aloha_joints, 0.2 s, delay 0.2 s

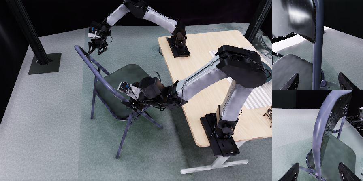R joints 160 95 38 27 18 -14, -385 -110 99, -66 58 -48, 46 82 35, 70. L joints 159 157 114 -27 -76 -56, -546 344 -3, -43 -87 -23, -85 48 -23, 70. Camera -414 -631 761, 9 63 -77, 99 -14 0
[2.771, 2.740, 1.982, -0.465, -1.325, -0.981, 0.74, 2.789, 1.661, 0.665, 0.469, 0.320, -0.239, 0.74]

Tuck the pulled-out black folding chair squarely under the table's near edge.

[2.771, 2.756, 2.000, -0.504, -1.328, -0.997, 0.74, 2.789, 1.661, 0.666, 0.471, 0.323, -0.241, 0.74]
